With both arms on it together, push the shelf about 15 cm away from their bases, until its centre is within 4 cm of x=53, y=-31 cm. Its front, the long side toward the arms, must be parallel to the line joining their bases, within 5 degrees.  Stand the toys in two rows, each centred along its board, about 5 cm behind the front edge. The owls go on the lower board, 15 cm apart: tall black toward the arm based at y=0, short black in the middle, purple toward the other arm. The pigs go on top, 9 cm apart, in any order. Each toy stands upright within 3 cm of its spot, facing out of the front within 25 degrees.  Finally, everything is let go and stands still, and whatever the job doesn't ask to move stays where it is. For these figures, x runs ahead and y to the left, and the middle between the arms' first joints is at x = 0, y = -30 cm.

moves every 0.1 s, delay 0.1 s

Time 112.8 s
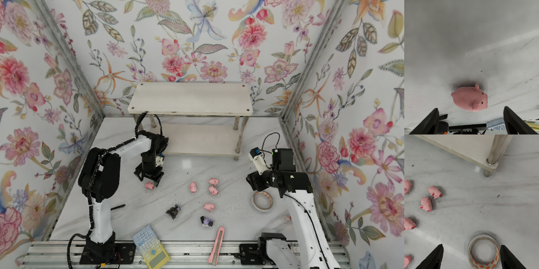C550 R557676340475582552590500544066 L444711347487595471593501462076

L497515499504505500500
L498508501504504500500
L499502502503503500500
L499498502503503501495
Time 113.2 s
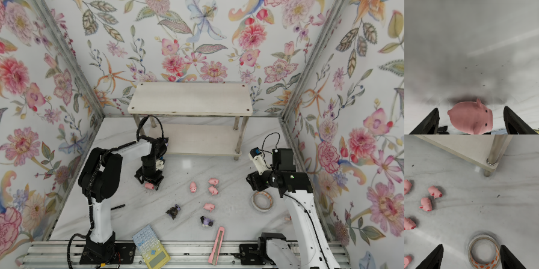C550 R557676340475582552590500544066 L443715346487595472592501461076

L498498501502503501495
L498497500502503501492
L498497499502503501492
L498497499501502501492
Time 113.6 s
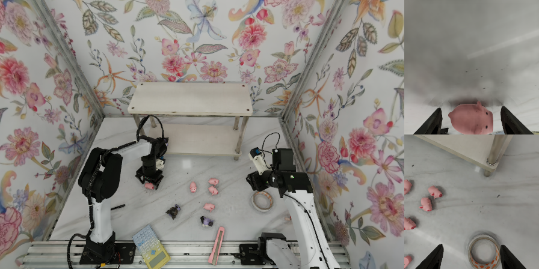C550 R557676340475582552590500544066 L443716347487595473591501460066

L499497499501501501492
L500496500501501500492
L500496500501500500492
L500497500501500500492
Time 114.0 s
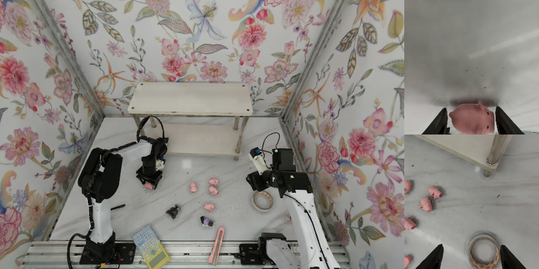C550 R557676340475582552590500544066 L443715347486596474591502458055

L500499499500500500492
L499500499499500500492
L499501499499500500492
L499501499499500500492
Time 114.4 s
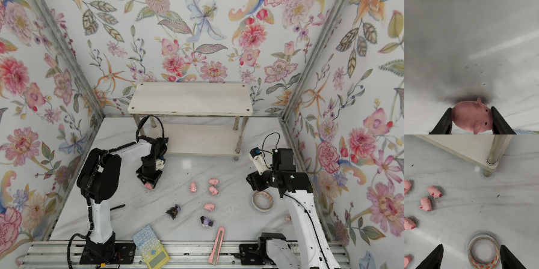C550 R557676340475582552590500543066 L443715347486596475591502458043

L500501499499500500492
L500501499499500500492
L499501499499500500495
L499501499500499500495
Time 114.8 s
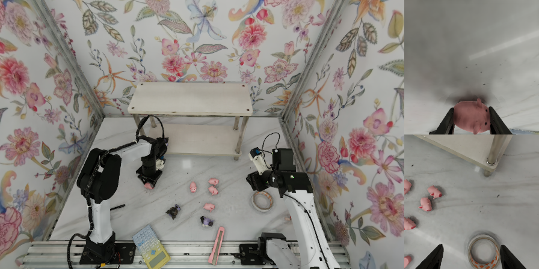C550 R557676340475582552590500543066 L443715347486596475591502458040

L500497499500499500506
L500494499
L500486500
L500479500
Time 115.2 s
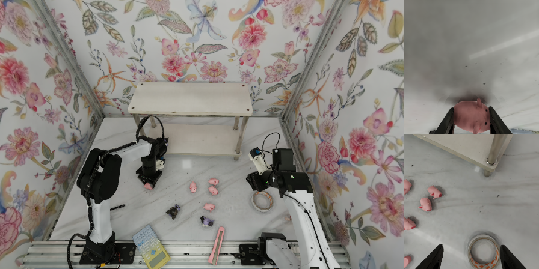C550 R557676340475582552590500543066 L443714346486595474591502458040

L501469502
L502464503
L501471502
L500482500
